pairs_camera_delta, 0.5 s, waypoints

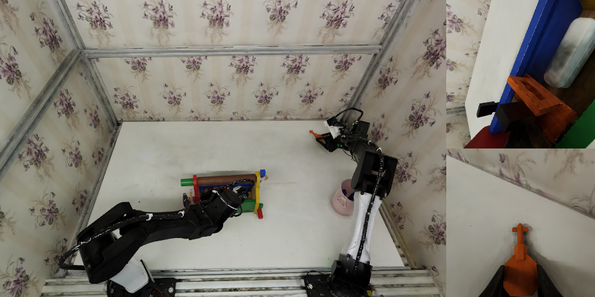R 469 -50 1165, -50 -21 84, 81 -45 37, 34. L -25 168 884, 2 -26 96, 43 87 23, 0. Camera 875, 0 -64 -77

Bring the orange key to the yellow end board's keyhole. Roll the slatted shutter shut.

R: position x=-1 y=-16 z=-20 rotation rx=+0.0 ry=-0.3 rz=-0.3 grip=-13 | L: position x=+24 y=-3 z=-3 rotation rx=-0.1 ry=+3.4 rz=-1.0
